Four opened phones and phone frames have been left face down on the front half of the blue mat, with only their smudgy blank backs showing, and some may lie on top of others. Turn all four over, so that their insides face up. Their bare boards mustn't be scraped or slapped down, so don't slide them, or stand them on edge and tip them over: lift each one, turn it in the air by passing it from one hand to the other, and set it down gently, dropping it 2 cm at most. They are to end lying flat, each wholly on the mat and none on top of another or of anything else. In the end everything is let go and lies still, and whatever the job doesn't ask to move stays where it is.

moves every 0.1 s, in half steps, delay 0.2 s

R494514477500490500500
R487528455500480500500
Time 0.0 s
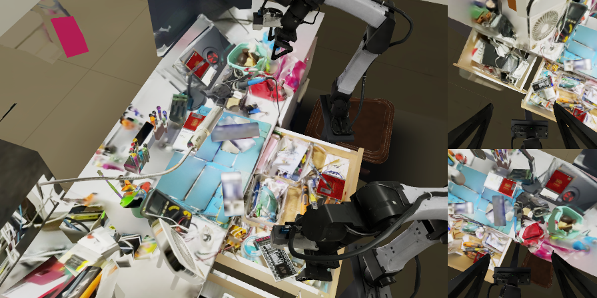C554 R540710505456590500500500600092 L538708329453588498498500600092

R480542424500466500500
R478546408500456502500
R479550394500450504500
R478550388500446504500
R480552381498444502500
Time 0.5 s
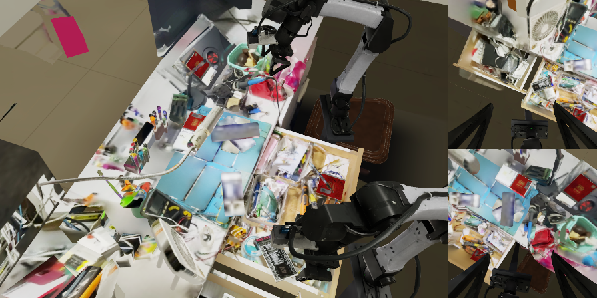C554 R535719493458591492481500598092 L538708329453588498498500600092

R478556380498442502500
R475566378498440498500
R477568376498440496500
R477568374498438498500
R479566373498438498500
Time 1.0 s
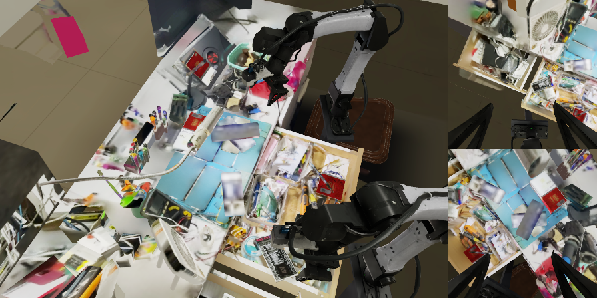C554 R529731470462590478445498584092 L538708329453588498498500600092

R481566375498438498500
R481564373498438498500
R475554372496436500500
R468542367492436505500
R464536365491436507500
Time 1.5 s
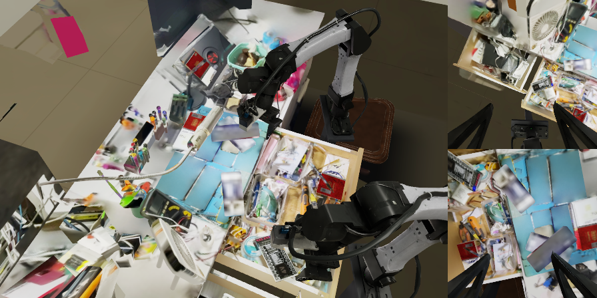C554 R525749446478592468417500556092 L538708329453588498498500600092

R466538365491436507500
R467538371490438505500
R469540378490442505500
R471538392490450505500
R470536403490456503500
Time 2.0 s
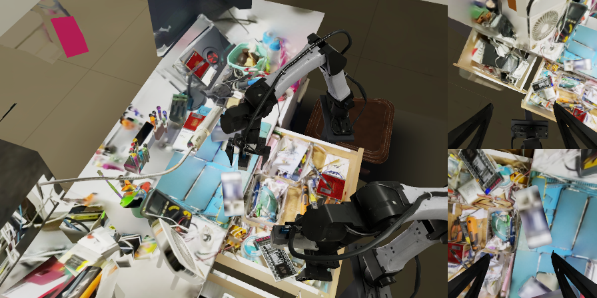C554 R518762422493592462402500520092 L538708329453588498498500600092

R472530420490466503500
R469526435490476503500
R483510455492484503500
R491498469492490503500
R500488476492494501500
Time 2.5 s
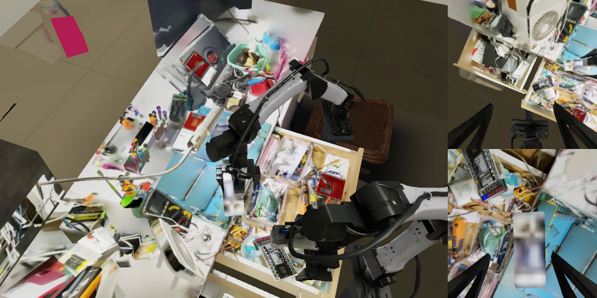C554 R511772409501592460400500498092 L538708329453588498498500600092

R500486478492496501500
R502490480492496499500
R502492482492496499500
R502492482494496499500
R502492482494496499500
R502492482494496499500
R502492480492496501500
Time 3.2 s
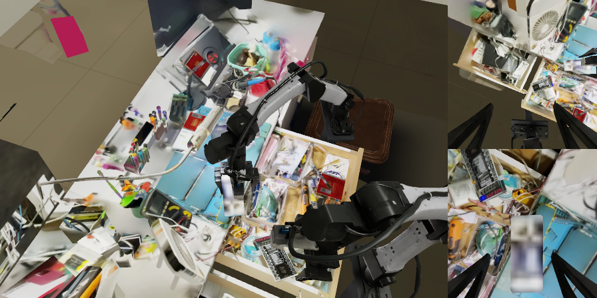C554 R510772408501592460400499496092 L538708329453588498498500600092

R502494482494496501500
R502494482494496499500
R502494482494496499500
R502494482494496499500
R502494482494496499500
R502494482494496499500
R502494482494496501500
R500494480492496501500
R502494482494498499500
R502494482494498499500
R502494482494498499500
R502494482494496499500
R502494482494496499500
R502494484494498499500
R503496486
R503496486
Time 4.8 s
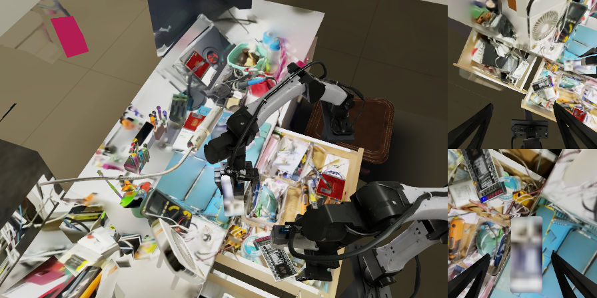C554 R510772407501591459400499496092 L538708329453588498498500600092

R500500484494498499500
R496506482492500499500
R494510479490502499500
R496512480492502497500
R503520486495502492500
R503524488497502492500
R501520488495502494500
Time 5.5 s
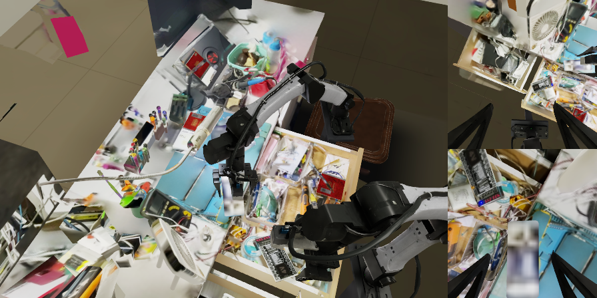C554 R509772405500590456400497496092 L538708329453588498498501600092

R497514486496502498500
R497512486
R501516490
R501522490
R501524490
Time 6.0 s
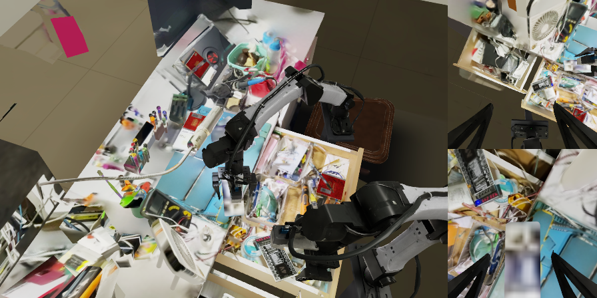C554 R508776404500590456400498496092 L538708329453588498498501600092

R503524492497502494500
R503524490
R501522490
R503524492
R505526493499502494500
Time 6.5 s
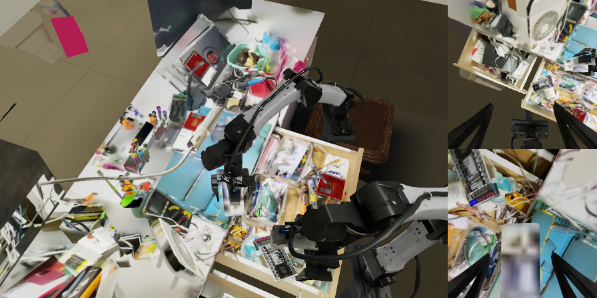C554 R507778404500590456400498496092 L538708329453588498498501600092

R508526495499502492500
R510526495499502492500
R510528495501502492500
R510528495501502492500
R510530497501500492500
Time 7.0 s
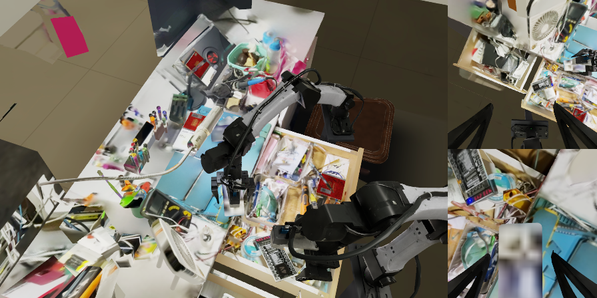C554 R507781404501590456400499496092 L538708329453588498498501600092

R500500500500500500500
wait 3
R500502500500500500467
R500502500500500500467
R500502500500500500485
R500502500500500500493
R500502500500500500493
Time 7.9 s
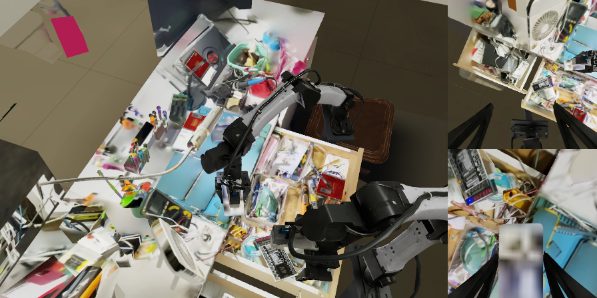C554 R507781404501590456400499496066 L538708329453588498498501600092

R500502500500500500493
R496476498496500504490
R491448495493500509490
R498432498493500509504
R504418504493500509500
R513402509490508503490
R515388512488516497490
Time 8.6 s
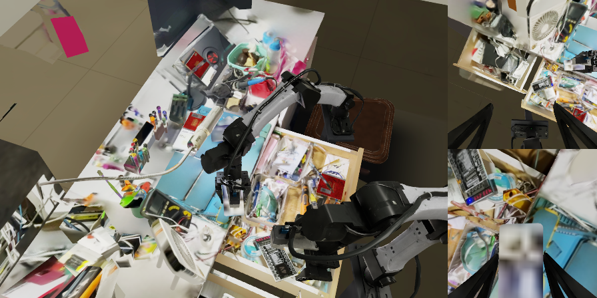C554 R508781404501590457400499496066 L538708329453588498498501600092

R515382512481528488490
R517384512476538478504
R520392516471546469500
R520398518468552463490
R522404516464554460490 L494510525512498499500
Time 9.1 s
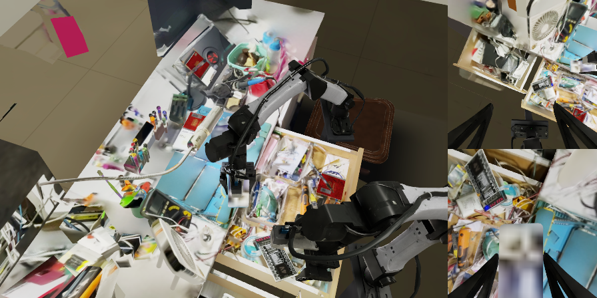C554 R512770406503588453401507508066 L538708329453588498498501600092

R521408512462554460490 L489520549524496496500
R526416513458552460504 L482534582539494492500
R528422515457552458500 L476540603551490491500
R530430517455550456490 L474548621561488490500
R530436517455550456490 L473548631569484487500
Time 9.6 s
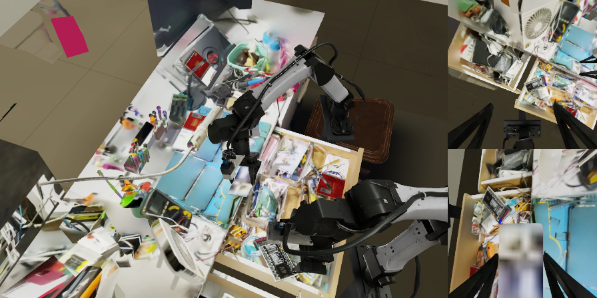C554 R515763411503578437413533536066 L536712336455589507497491600092

R530442517457546458490 L478548637575484484500
R530446519457544456504 L480548639576484480500
R526448517460540460500 L486546636574484478500
R524450520462538460490 L490542634574486476500
R522452518462536462490 L495538623568488475500
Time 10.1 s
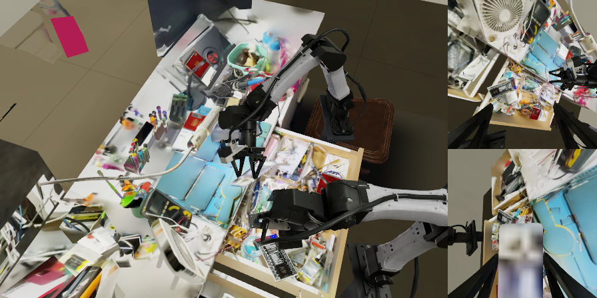C554 R519761414495561421436559549066 L528722361457582538491454588092

R518454518464534463504 L498536613564488473500
R516456518464534461500 L500534602558490474500
R512456519464534461490 L503534592553492472500
R510456521464534460490 L504532582547494473500
R506456523464534460504 L504530576544494473500
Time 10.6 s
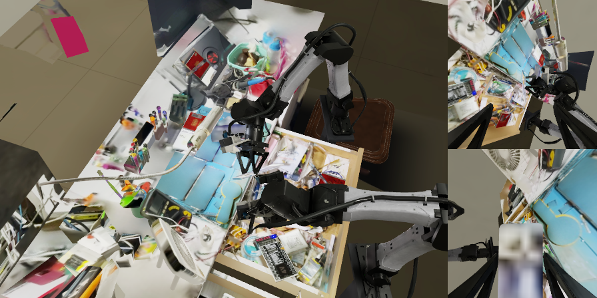C554 R521760417484545412460578547066 L523730383457563564483424563092

R500452524463536458500 L503530572542494476500
R494450525461538456490 L505530570540496476500
R487446528461542454490 L505532566538496474500
R481446530461548452504 L505534564536496474500
R475444533461550452500 L505534564534496474500
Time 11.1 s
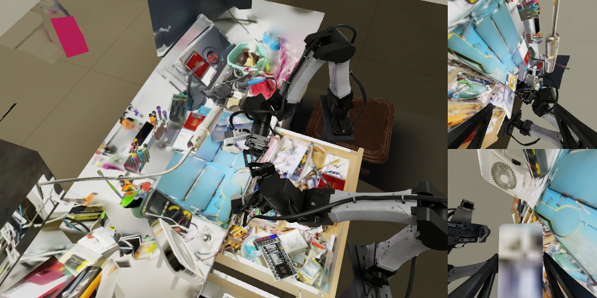C554 R522757421472529408487593534066 L520735398457546578477411540092

R471440533459552452490 L506534562532498475500
R471440531461550456490 L506534560528498477500
R473440531461550458504 L504532556526496477500
R479444530466544465500 L504530556522496480500
R487446526469540471490 L504526554518494480500
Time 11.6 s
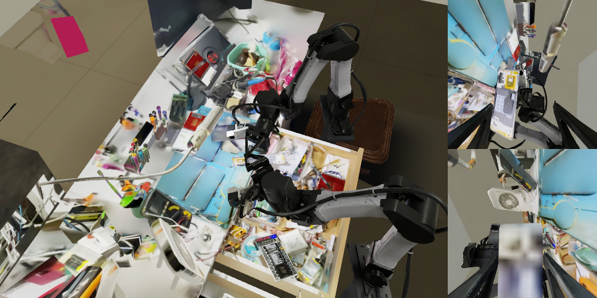C554 R519752426454521414522597512066 L518739411459530586472406519092

R490454517476528484490 L503522534511496485500
R489458511483518494504 L501516514505496487500
R491462509490512501500 L500508502503496494500
R495462507492508505490 L500504502
R496462504493506507490 L502506502
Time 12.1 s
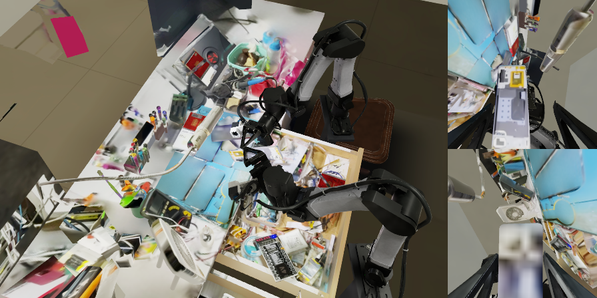C554 R517750429443520420539592495066 L519742419460525588465407510092

R498462504495506507504 L502508502
R498462502495506507500 L502508502
R498462502495504509490 L502508502
R498464502495504507490 L502508502
R498464502495504507504 L502508502
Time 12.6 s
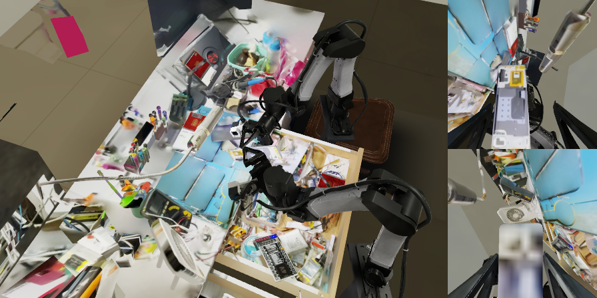C554 R517750429442520421540591494066 L519742418459524588464407509092

R498464504495504509500 L504508502
R498464504495504509490 L502504502
R498464502495504509490
R498464502495504509504
R498464504495504509500
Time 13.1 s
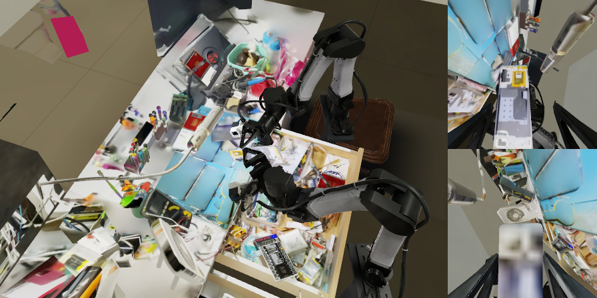C554 R517750429442520421540591494066 L519743419459525588463407509092

R498464504495504509490
R498464504495504509490
R498464502495504509504
R498464502495504509500
R498468502495504507490
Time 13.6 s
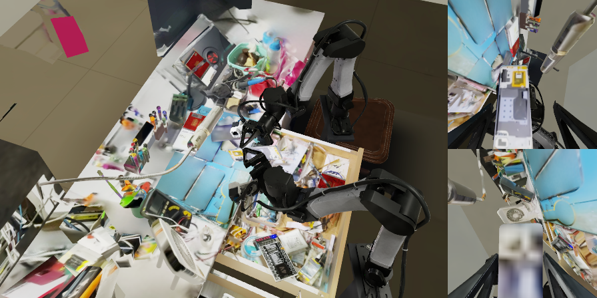C554 R517749429442520421540591494066 L519743419459525588463407509092

R500472502496502504490
R500472502496502504504
R500474502497502506500
R500476502496502504490
R500478502496502504490
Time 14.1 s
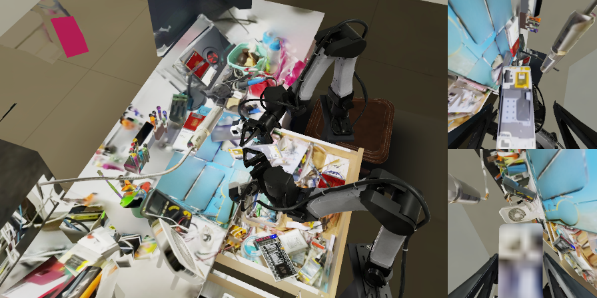C554 R516748429441519421539592493066 L519743419459525588463407509092

R500478500496502504504
R500490500498502502500 L507510507499498490500
R500500500500500500490 L515520512498498482500
L518518520498498484500
R500500500500500500504 L516508520499498490500
